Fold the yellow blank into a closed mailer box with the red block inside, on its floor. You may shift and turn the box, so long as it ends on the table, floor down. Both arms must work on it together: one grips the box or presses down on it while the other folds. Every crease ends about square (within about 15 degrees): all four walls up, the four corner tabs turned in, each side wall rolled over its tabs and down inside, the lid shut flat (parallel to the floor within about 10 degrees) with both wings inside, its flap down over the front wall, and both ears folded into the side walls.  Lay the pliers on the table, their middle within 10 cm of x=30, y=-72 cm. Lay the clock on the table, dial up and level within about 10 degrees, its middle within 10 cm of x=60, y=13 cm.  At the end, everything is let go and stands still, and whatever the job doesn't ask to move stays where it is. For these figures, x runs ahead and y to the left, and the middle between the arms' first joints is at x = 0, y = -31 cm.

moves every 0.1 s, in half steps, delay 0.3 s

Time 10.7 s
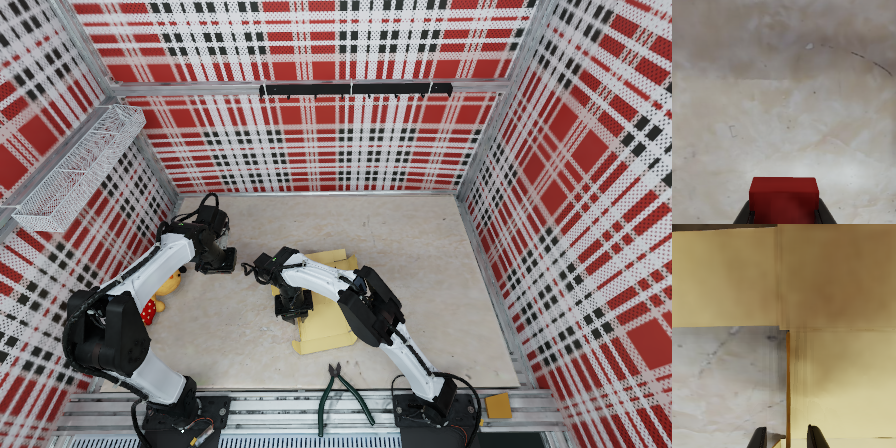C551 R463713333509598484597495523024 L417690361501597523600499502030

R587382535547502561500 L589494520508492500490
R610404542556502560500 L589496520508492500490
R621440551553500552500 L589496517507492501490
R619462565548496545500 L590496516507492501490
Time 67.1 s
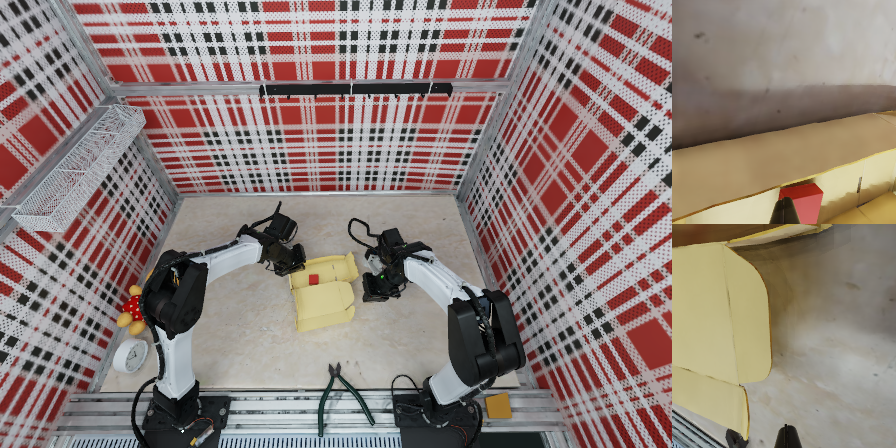C551 R509699344458590496588542520000 L468708374541588522587455520000

R486504482495504479500 L491550489492502506500
R489498488498504472500 L494542492492502506500
R490492494502502467500 L497532495495502506500
R497496495503502470500 L499524499
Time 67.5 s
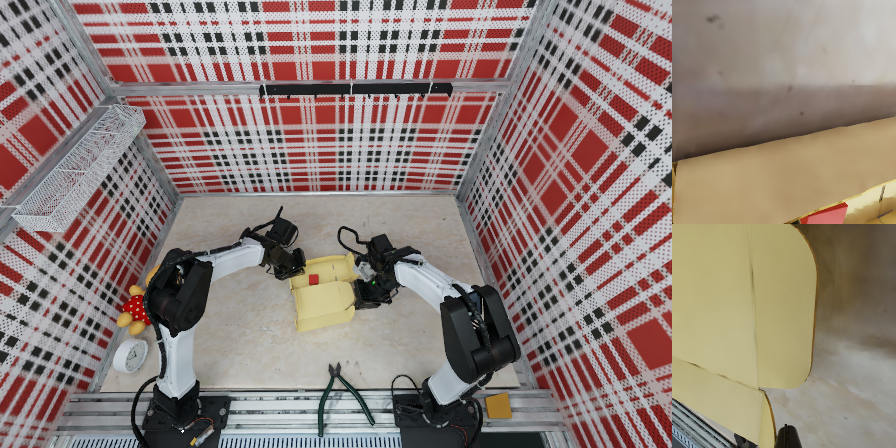C551 R502700340458591494588542522000 L467712373540589520588456521000

R507502493499502475500 L500522497
R512510489496504475500 L500520497
R509512487496504478500 L500520497
R505512483495500485500 L500520497
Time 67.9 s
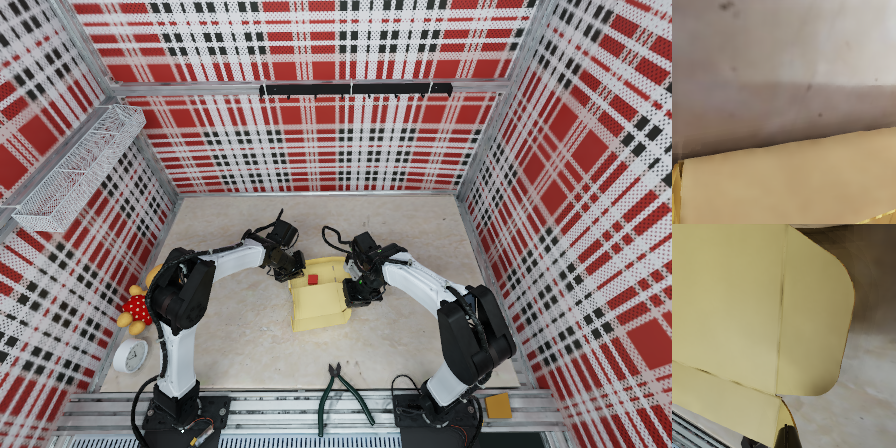C551 R498698341467595498591532525000 L467713373539590519588457521000

R507508483495498490500 L500518497
R518502486494494500500 L500518497
R523494489493490507500 L500518497
R540482503491486532500 L500518497
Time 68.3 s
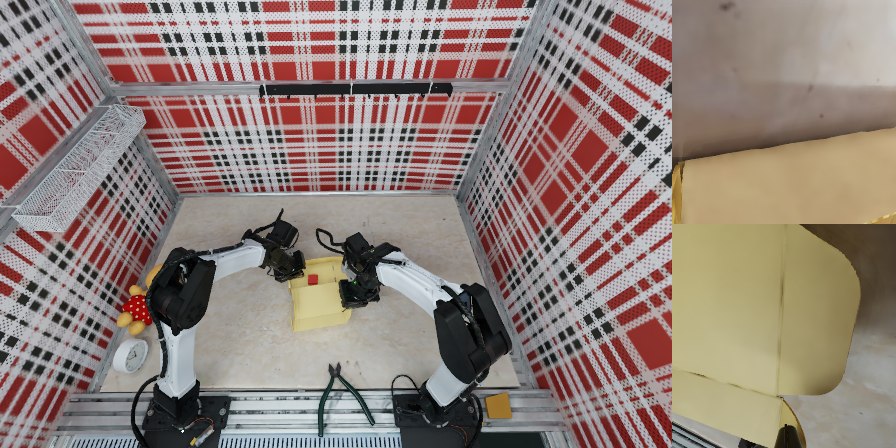C551 R497699340472596497593527525000 L467714373539590519588457521000

R556472518490486553500 L500518497
R555496552491490564500 L500518497
R537526573491490567500 L500518497
R494556575487490560500 L500518497
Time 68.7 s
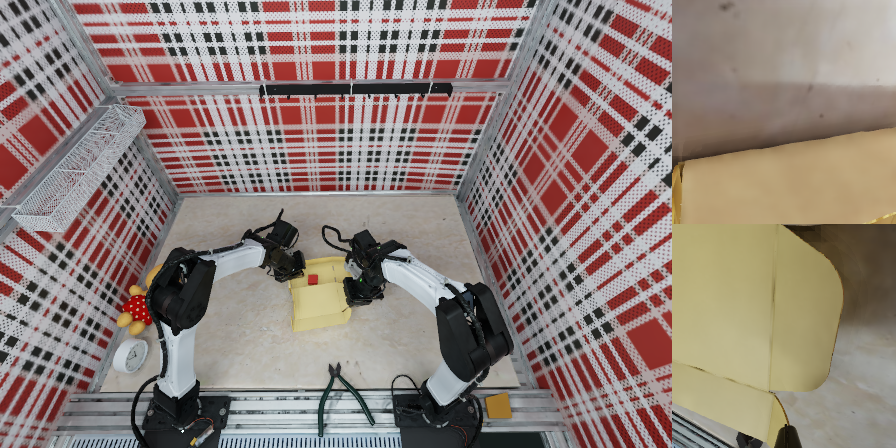C551 R505695346458591496588542524000 L467714373539590519588457521000

R465564579488494553500 L500518497
R437538543494494537500 L500518497
R430518513496496526500 L500518497
R447484493499498507500 L500518497
